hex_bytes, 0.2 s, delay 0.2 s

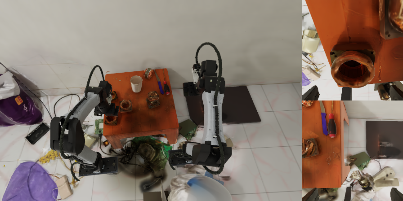R 205 683 436, -4 88 47, 100 0 9, 93. L -265 857 376, 0 100 -1, 100 0 -3, 92. Camera 945, -2 88 48, 100 2 0

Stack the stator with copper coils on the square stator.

8008008008008008000008447F28DD7F78587D4002
